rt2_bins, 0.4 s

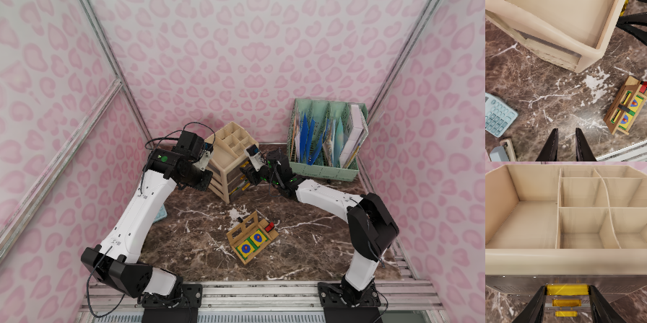R 420 43 212, 64 67 -38, 73 -69 1, 49. L 298 195 282, 40 -15 -91, -38 -93 -1, 19. Camera -117 55 887, 64 1 -77, 0 -100 -1

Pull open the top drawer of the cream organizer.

0 100 104 127 128 128 128 154 128 128 128 128 128 128 202
